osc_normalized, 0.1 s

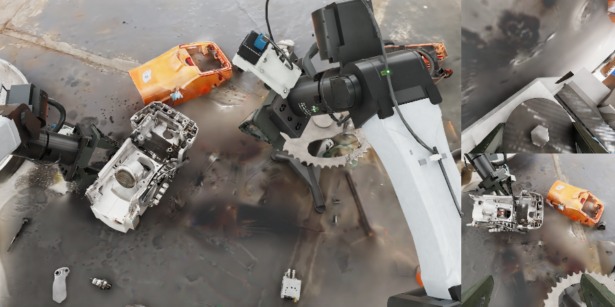R 417 -55 292, 30 63 -72, 91 -42 0, 91. L 413 237 77, 17 -70 -70, 68 -44 59, 66. Camera 63 -29 800, 47 3 -88, 5 -100 0

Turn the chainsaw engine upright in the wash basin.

[0.000, 0.000, 0.000, 0.000, 0.000, 0.000, -1.00, 0.005, 0.007, -0.013, -0.026, 0.008, -0.002, 0.45]
